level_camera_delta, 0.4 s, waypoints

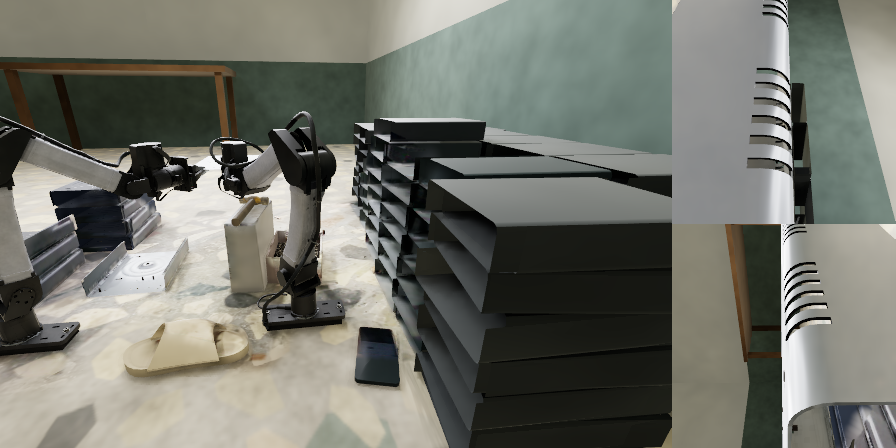R -333 206 1035, -35 2 94, 1 100 -2, 50. L -427 208 1028, 35 0 94, -1 -100 0, 3. Camera 514, 0 36 93, 100 0 0

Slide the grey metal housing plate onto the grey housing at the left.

R495500506500499500501 L500500500500500500497
